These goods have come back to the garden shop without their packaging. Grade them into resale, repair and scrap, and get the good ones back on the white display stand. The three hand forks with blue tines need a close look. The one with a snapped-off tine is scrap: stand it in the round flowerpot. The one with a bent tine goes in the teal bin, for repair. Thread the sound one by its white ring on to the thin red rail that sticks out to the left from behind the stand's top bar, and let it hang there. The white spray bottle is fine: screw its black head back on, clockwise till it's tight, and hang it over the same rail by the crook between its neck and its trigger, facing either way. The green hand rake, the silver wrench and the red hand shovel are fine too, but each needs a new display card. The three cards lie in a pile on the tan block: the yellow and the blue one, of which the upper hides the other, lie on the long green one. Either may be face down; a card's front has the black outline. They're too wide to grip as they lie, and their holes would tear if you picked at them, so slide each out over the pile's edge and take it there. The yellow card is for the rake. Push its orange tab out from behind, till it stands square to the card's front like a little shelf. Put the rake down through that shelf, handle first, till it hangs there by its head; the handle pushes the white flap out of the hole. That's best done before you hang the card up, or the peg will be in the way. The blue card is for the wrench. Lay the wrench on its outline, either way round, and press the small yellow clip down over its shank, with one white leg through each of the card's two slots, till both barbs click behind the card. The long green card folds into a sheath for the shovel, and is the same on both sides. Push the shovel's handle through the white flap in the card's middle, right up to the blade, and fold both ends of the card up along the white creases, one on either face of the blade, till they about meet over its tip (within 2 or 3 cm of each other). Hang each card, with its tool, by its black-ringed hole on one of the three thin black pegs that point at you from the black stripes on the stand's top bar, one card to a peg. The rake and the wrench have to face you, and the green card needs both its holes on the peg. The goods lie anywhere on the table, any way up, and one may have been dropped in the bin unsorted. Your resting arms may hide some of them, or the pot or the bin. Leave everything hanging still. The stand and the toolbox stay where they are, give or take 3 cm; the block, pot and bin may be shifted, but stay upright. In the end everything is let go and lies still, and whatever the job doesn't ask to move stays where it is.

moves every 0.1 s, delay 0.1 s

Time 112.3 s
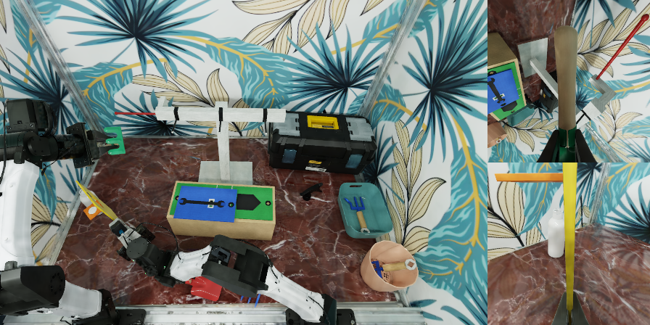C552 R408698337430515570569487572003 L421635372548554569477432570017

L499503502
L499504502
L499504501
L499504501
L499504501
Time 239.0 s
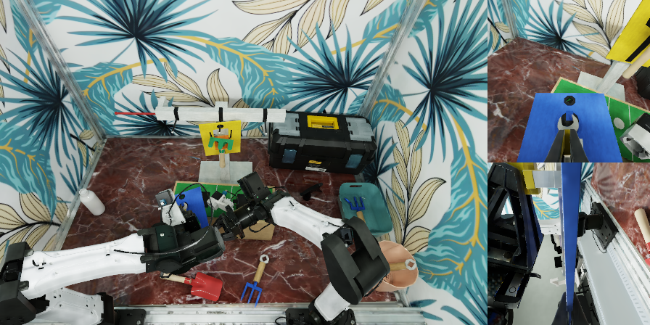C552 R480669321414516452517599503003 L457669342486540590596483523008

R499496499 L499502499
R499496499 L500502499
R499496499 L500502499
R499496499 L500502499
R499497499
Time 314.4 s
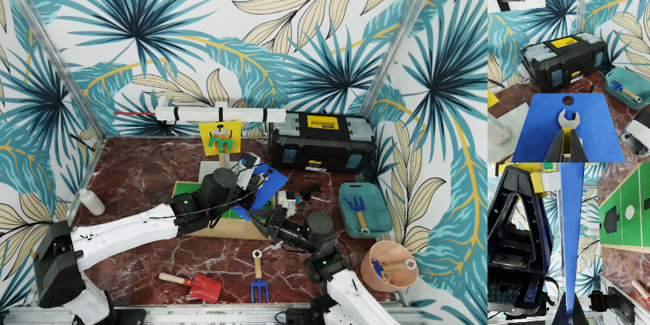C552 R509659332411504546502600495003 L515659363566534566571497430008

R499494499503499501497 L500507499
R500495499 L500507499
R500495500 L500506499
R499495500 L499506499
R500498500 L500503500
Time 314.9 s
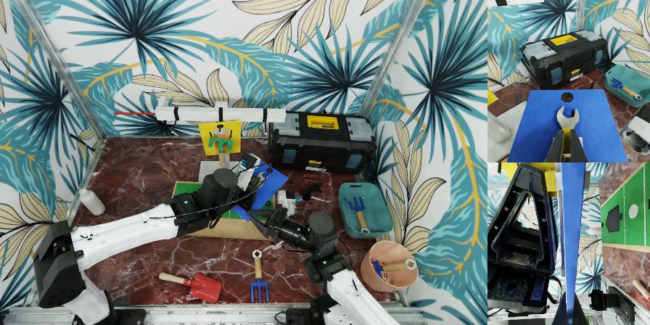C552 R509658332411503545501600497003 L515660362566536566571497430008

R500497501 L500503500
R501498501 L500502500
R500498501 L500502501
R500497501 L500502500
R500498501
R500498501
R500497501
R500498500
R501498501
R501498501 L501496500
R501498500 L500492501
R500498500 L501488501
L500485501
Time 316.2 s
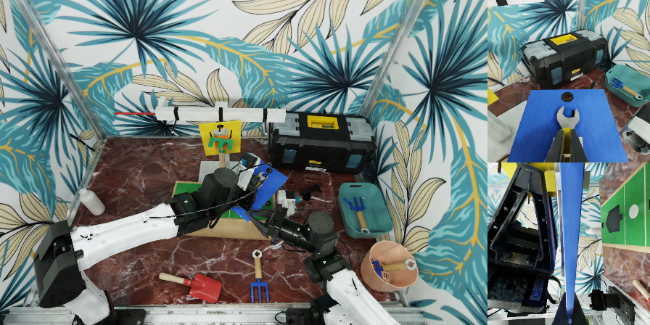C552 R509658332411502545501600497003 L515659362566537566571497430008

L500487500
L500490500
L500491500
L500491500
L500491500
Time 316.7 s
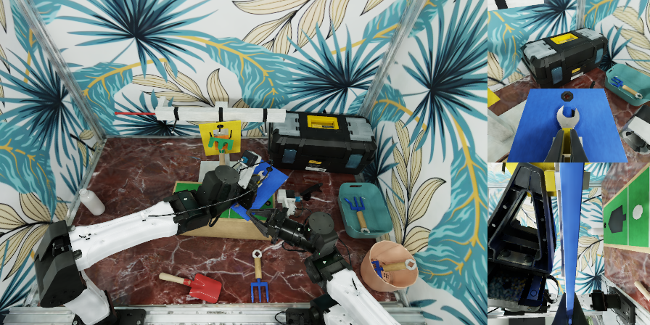C552 R509657332410501545501600499003 L515658362566538565571498430008

L500491501
L500492500
L500492500
L500492501
L500492501
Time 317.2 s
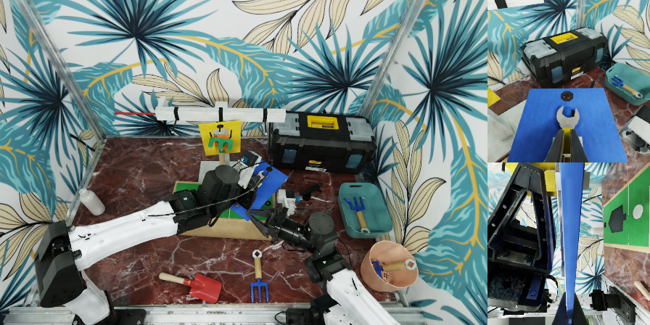C552 R509657332410501544501600499003 L515658362565539565571498430008

L500492501
L501493501
L501493501
L500493501
R500502500 L500494501
R500502500 L500495501
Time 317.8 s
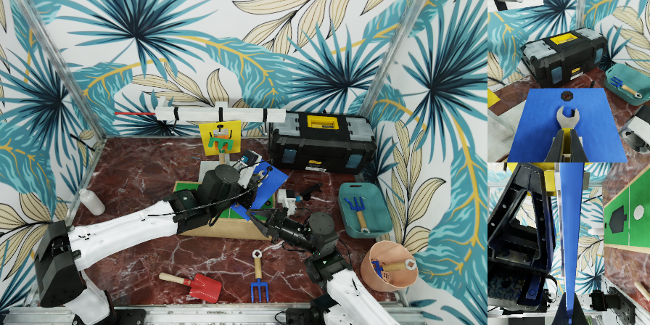C552 R509657332411501545500600500003 L515658362566538565571498430008

R500502500 L500495501
R500502500 L500495500
R500502500 L500495500
R500503500 L500495500
R500503500 L500496500
R500503500 L500496500
R500503500 L500496500
R500503500 L500496500
R500503500 L500496500
R500503500 L500497500
R499503500 L500497500
R500503500 L500497500
R500503501 L500497500
R500503501 L500497500
R499503500 L500497500
R500503500 L500497500
R500503501 L500497500
R500503501 L500497500
R499503500 L500497500
R500503500 L500497500501500500520
R500503500 L500498500501500500520
R500503501 L500498500500500500516
R500504500 L500498500
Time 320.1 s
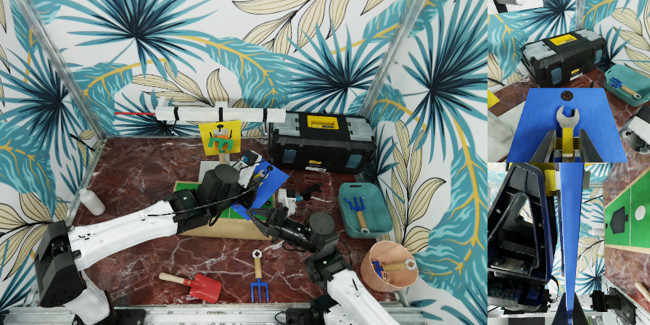C552 R509656332411500545500600500003 L515657362566538565571497429026

R500504500 L500498500
R500503500 L500498500
R500503500 L494489493
R500503500 L488480486
R500503500 L484474481
R500503500 L483470480
R500503500 L489481485
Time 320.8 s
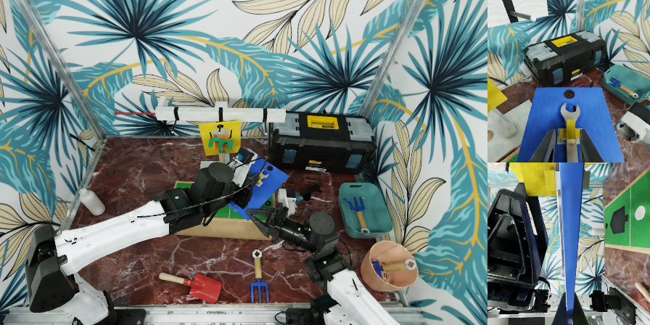C552 R509656332411500545500600500003 L512652360566537565571497429027

R500503500 L495495491
R500503500 L499507496
R500502500 L500510498498499502500
R500502500 L501507498
L501507498
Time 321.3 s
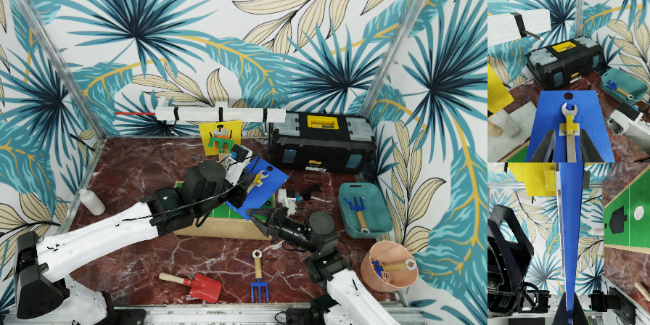C552 R509657332411501545501600499003 L509647357567536565571497429027

L501507499
L501506499
L500506500
L500506500
L501506500
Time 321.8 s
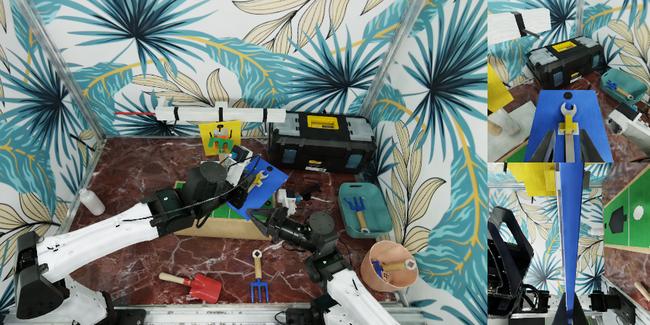C552 R509657332411501545501600499003 L509647357566536565571497430027

L501506500
L501505500
L501504500
L501503500
L501502500
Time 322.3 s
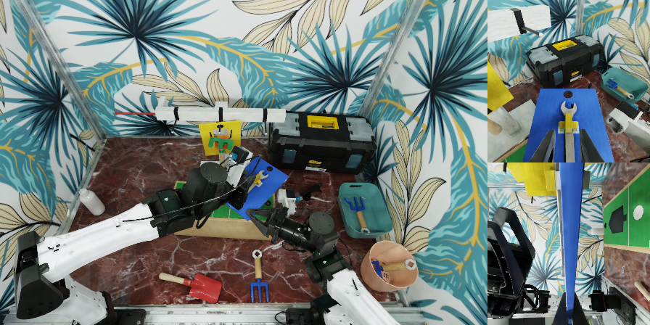C552 R509657332411501545501600499003 L509648356566537565571497430027

hold
hold
R506503503503499492497
R513505507507497485497
R522502509511494480497
R525496506515491478497
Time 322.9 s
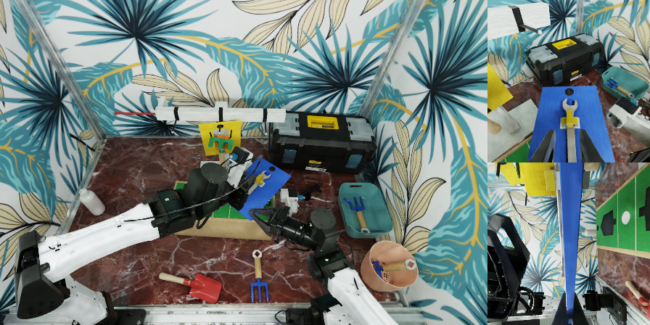C552 R512659334411508545508600499003 L509649356566537565571497430027

R526494499517489480497
R525497493517488482497
R528499492521490482497
R531498493524492482497
R532500494530495478497
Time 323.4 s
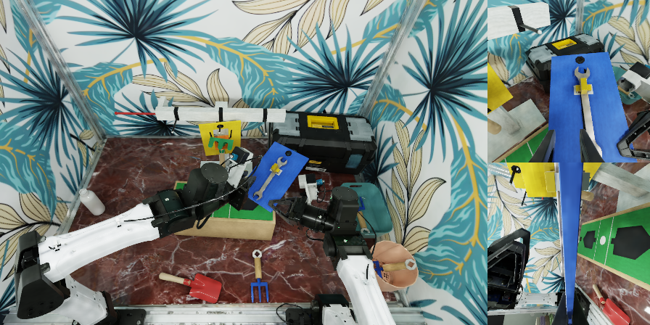C552 R526656338413520546531593519003 L510649356566537565571497430027

R531502495535496474497
R524507495536495470497 L502509495499500502500
R520509496536494467497 L503518489497501504500
R512509498535489465497 L506534479493502508500
R509508501534486464497 L507547473490503511500
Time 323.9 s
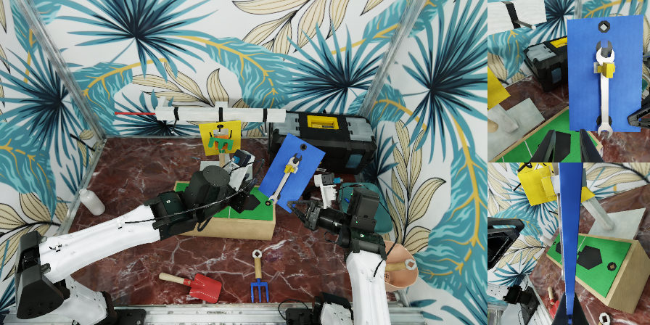C552 R537658338421528554558564551003 L511651354566539564570498429027

R503505504529482469497 L506551472489503512500
R499504505524481475497 L504552474489502513500
R496502504518481483497 L500540481491501510500
R493500503513483488497 L499530487493500507500
R490498502509484493497 L496517494496499504500
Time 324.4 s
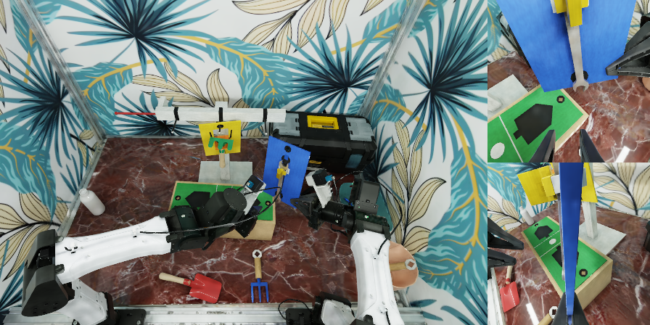C552 R539661342422537550560524576003 L514668343563555555566498425027

R488496501507484496497 L497509497497499503500
R488496502505485499497 L497506499
R488496502504485501497 L497504499
R487495502503486503497 L498502500
R486493502503486505497
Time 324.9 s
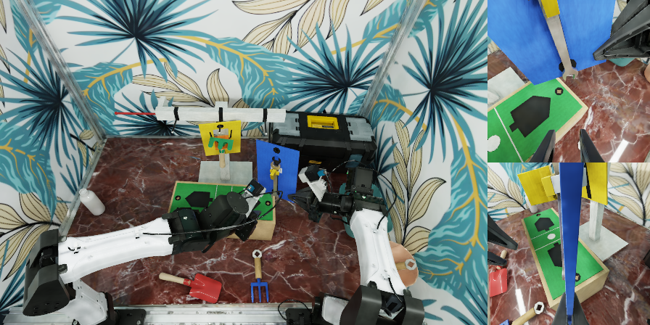C552 R538663347418540541550512586003 L513671342561558553567498426027

R484493503502485507497
R483493505502484508497
R482495507501484509497
R482495508501485510497
R483496508501486511497 L501498501
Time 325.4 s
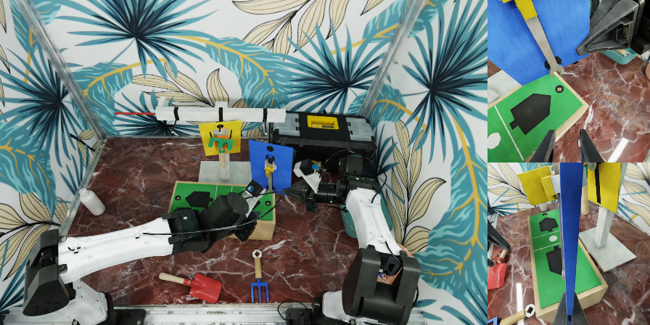C552 R536665353412537530536509593003 L512672341561559553567498426027

R483496507501487512497 L501498501
R484496508500488512497 L501498501
R484495509499489512497 L501497501
R487493511498491510497 L501497501
R489492512497494509497 L500497501
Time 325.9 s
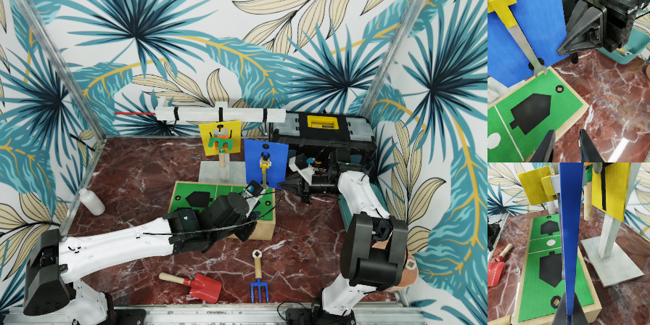C552 R533669361407531520523506597003 L513672341560559553567498426027

R491491511496496508497 L500499500
R492491511496497508497
R492491506495497508497
R492491500494497507497
R492491495494498507497
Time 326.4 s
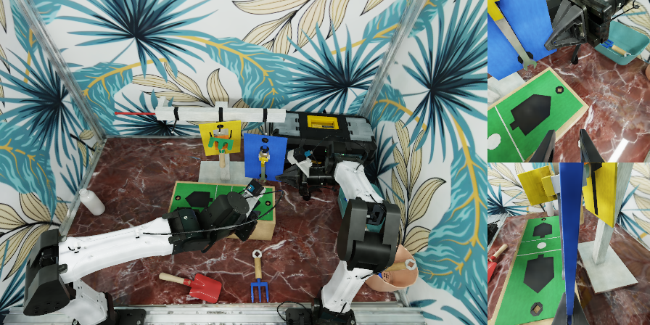C552 R532669368406529518520504598003 L513671341561559553567498426027

R492490493494498507497
R492491493494498507497
R492491492494498507497
R494492493494498506497
R496494495495499504497
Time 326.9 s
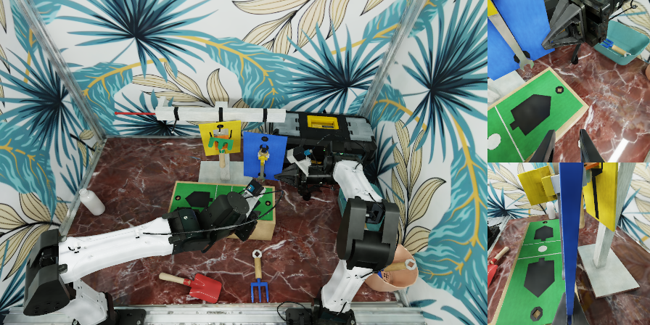C552 R531668368405526517519505598003 L513671341561559553567498426027

R499497497496500502497
hold
hold
hold
hold
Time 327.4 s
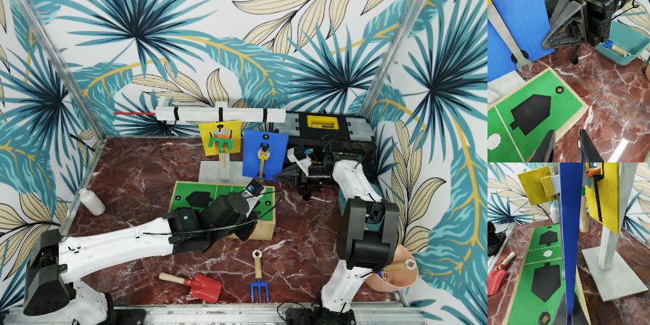C552 R530667367404524515518510598003 L513671341561559553567498426027

hold
R500501501499500500497
R500501501497501500497
R500501501496501500497
R500501500495501501497
R500501500495501501497
R500501500494501501497
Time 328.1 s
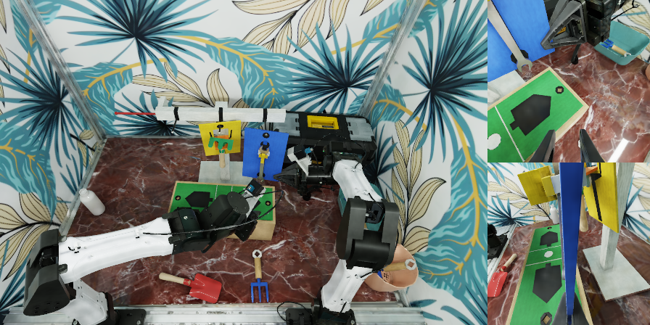C552 R531667367404524515519514597003 L513671341561559553567498426027

R500500500493502501497
R500500500493502501497
R500500500495501500497
hold
hold
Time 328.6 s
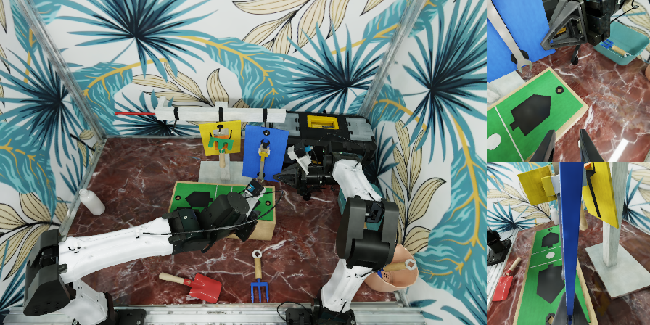C552 R530667367404524515520522595003 L513671341561559553567498426027

hold
hold
R500501505502500500497
R500501510503500500497
R500502514505499499497
R500502516505499499497
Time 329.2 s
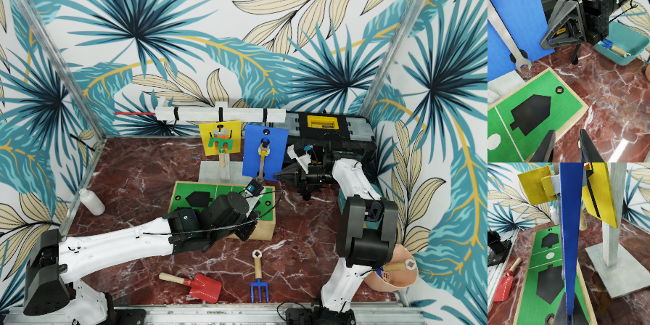C552 R530667368404524515520523595003 L513671342561559553567498426027

R500502516506499499497
R500502514507498499497
R500502514507498499497
R500502513507498499497
R500502509506499499497
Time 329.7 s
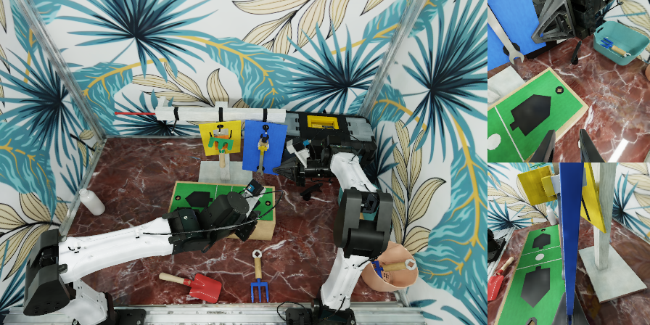C552 R531668374404524515519518597003 L513671342561559553567498426027

R500502508505499500497
R500502508505499500497
R500502509505499500497
R500501506505499500497
R500500504505499500497
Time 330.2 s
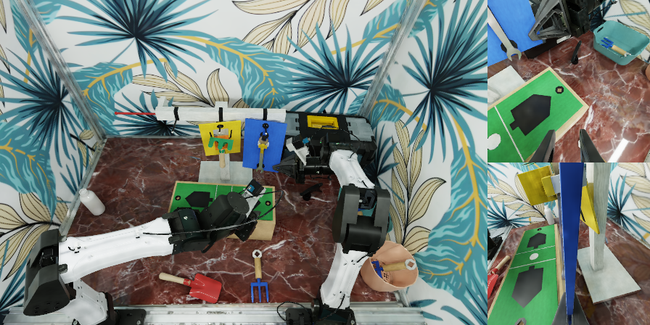C552 R531668377404524515519516597003 L513672341561559553567498426027

R499500502504499500497
R499501502504499500497
R499502502503499500497
R500502502503499500497
R500501501503499500497
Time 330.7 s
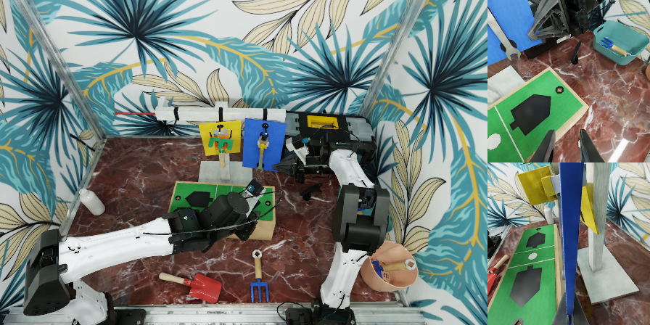C552 R531669378404524514518514597003 L513672341561559553567498426027

hold
hold
R500499500502500500521
R500499500501500500521
R500500500500500500516
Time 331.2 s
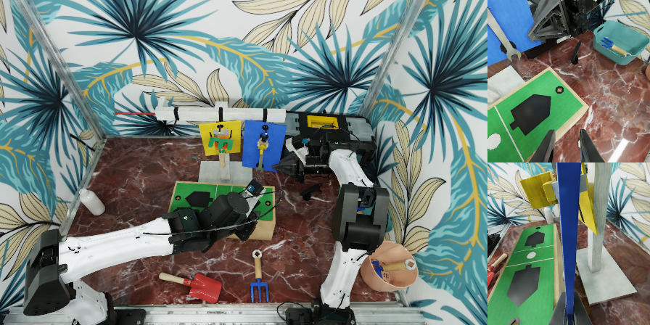C552 R531669378404523514517512598015 L513672341561559553567498426027

hold
hold
hold
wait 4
R507500499 L493505495499503505500
R513499498 L486511490498507511500
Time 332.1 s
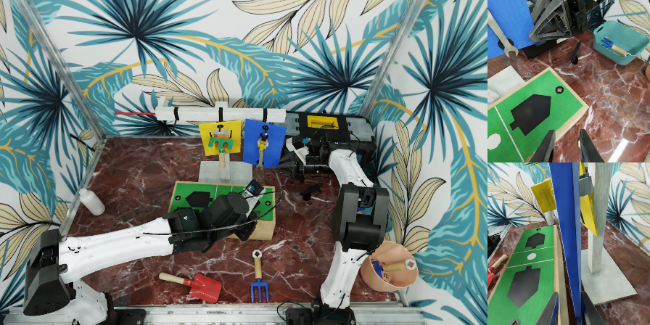C552 R531668378404523514517511598023 L513672341561559553567498426027

R519498497 L472521480496513521507
R523501495 L461529471494520529507
R521503489496501500500 L452538464492525536509
R517503482496501500500 L445544461490528541506
R510503476496500500500 L441549459489529545508
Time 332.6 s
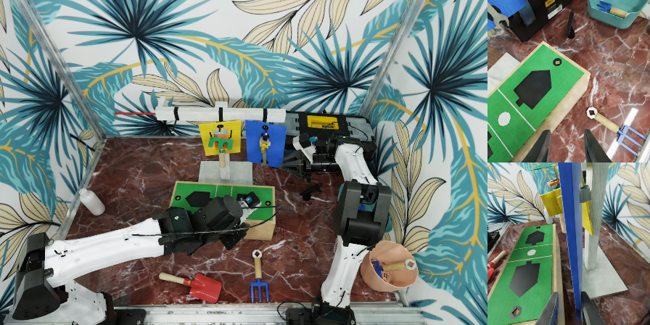C552 R536666378404523515517508598023 L502678334552575542553511416037

R506503474496500500500 L438550457488530546505
R504502478496501500500 L435548456487530546500
R504497484 L435547455487530547500
R504494490 L434547454487530548500
R504495493 L434547454486531548500
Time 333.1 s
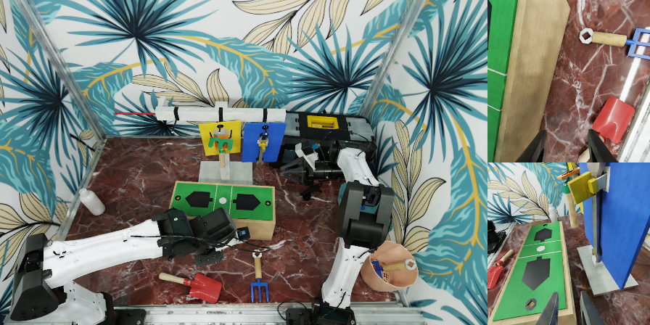C552 R537668372403523513516511598023 L481692321518596522515519403043

R505497493 L436542460488527545500
R505497493 L440535466489524542500
R504497495 L452523475492519533500
R502498496 L462516482493514526500
R500500497 L472508489495509518500
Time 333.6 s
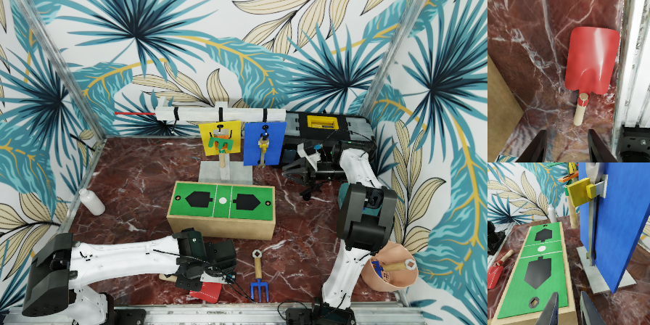C552 R538667371404523515517510598023 L463705309481597512479508403043

R500501498 L479504493496505514500
L483503494497503512500
L484503494497502511500
L484502494496502510500
L484502495496502510500
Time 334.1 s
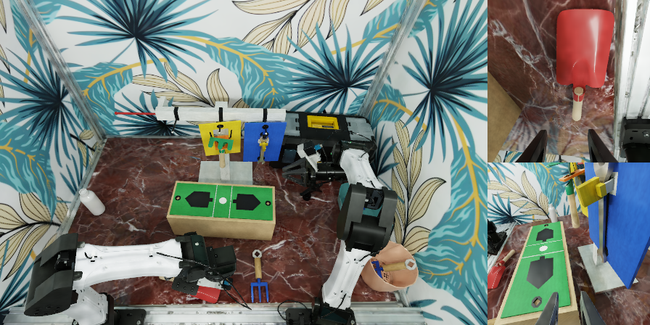C552 R538667371404523514517512598023 L461706308476596513474506404043

L486501495497501509500
L489501496497501507500
L493499497498500504500
L497499498
hold
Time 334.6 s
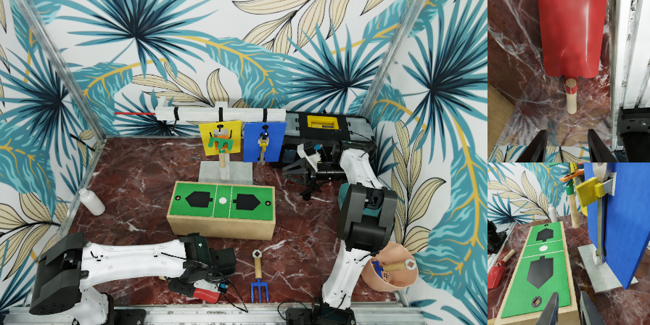C552 R538667371404523514517512598023 L457707306468594511473501404043

hold
L502500500
L502500500
L502500500
L502500500
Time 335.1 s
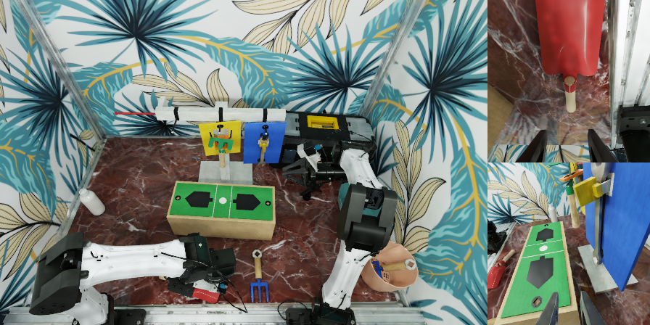C552 R538667371404523514517512598023 L456707306467594510473501404043

L502500500
L502500500
L502500500
L502500501
L502500501
L502499501
L502500500
L505512499499499498500
L507524499496499497500
L506533498495498497500
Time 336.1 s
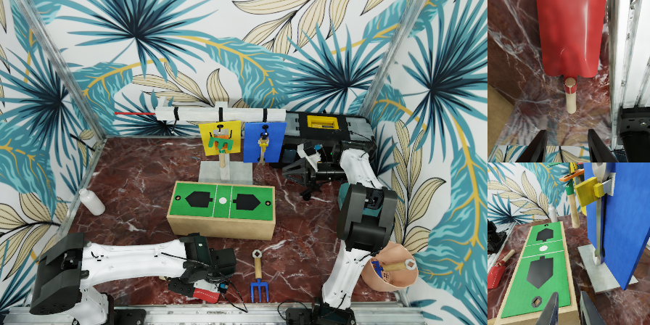C552 R538667371404523514517512598023 L457708306468594510473501404043

L503535498495499498500
L502530499496499497500
L503521500497499497500
L500517501498499497500
L498516501
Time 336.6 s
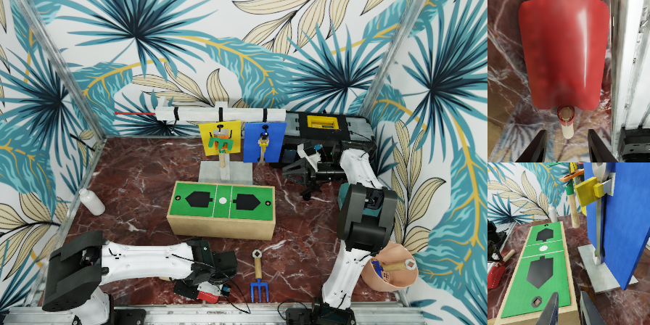C552 R538667371404523514517512598023 L459718305470595505474497404043

L495516501
L494515501
L495512501
L494512501
L494512501
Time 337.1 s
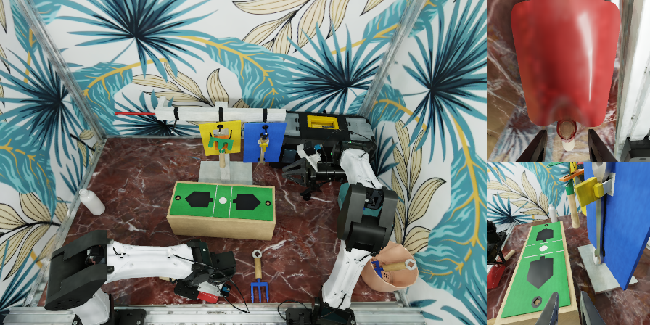C552 R538667371404523514517512598023 L458722306472596505474497404043

L493512500
L494510500
L496507500
L496506500
L496506500
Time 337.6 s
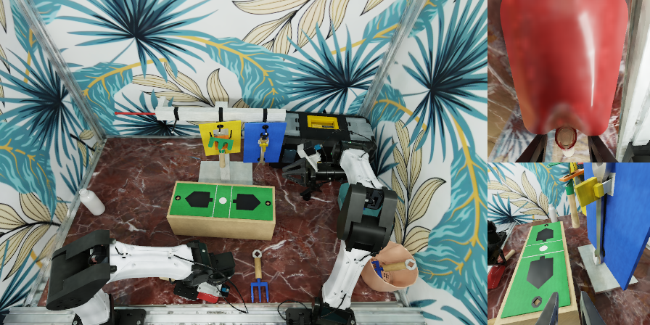C552 R538667371404523514517512598023 L458724306472596505474497404043

L496506500
L496506500
L497505500
L498502499
hold
hold
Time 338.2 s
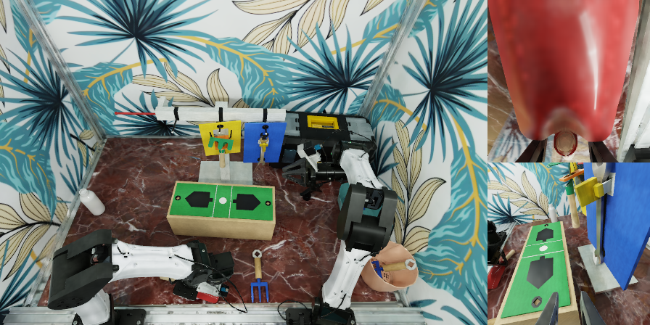C552 R538667371404523514517512598023 L457725306471596505474497403043

L499500499500500501460
L499500499500500501460
L501501499500500499476
L503501499500499499483
L503501499500499499483
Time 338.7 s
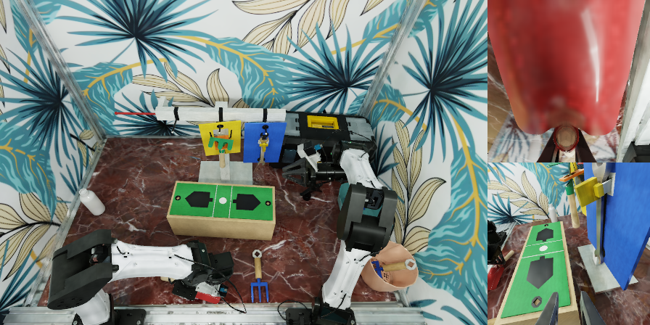C552 R538667371404523514517512598023 L456725306470595505474497404017

L503501499500499499483
L503501499
L502501499
L502501499
L502501500
L502501500
L502501500
L502501500
L502501500
L502501500
L502501500
L502501500
L502501500
L502501500
L501488499500499499490
L500474499500497498490
L498466498501489496490
L495458499502482494490
L488461499504471492490
L483468500504462492490
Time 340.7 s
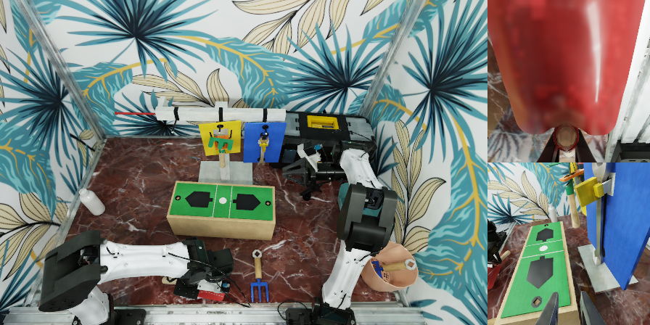C552 R538667371404523514517512598023 L458720304477597501486497401017

L481476500503457492490
L479482498502454493490
L481485497500453493490
L484485498500452492490
L488486501499452491490
